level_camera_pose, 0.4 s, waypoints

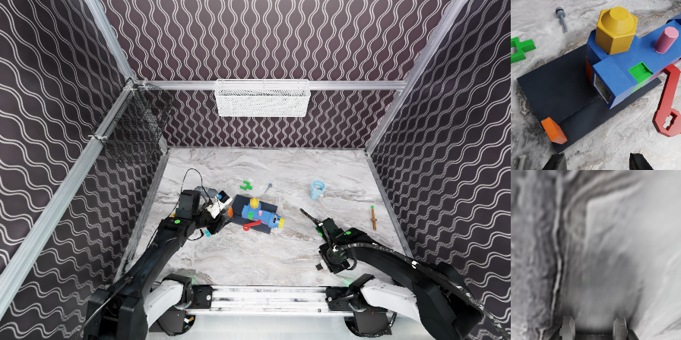R 278 876 226, 0 100 0, 39 0 -92, 35. L -114 746 362, 62 65 44, 63 -8 -77, 42. Camera 890, 0 79 62, 100 0 0
R570719306500600500539500408035 L472686341562565544563492423042

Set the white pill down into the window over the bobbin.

R553692321464593497545515412000 L492664340569547555546531416043
